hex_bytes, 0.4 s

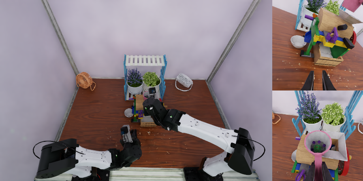R 74 640 439, -16 51 85, 98 0 19, 12. L -16 763 317, 21 27 94, 92 -37 -10, 16. Camera 882, 0 77 63, 100 0 0

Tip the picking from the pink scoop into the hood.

7F97F9800800800800FFF800800800800800800D74
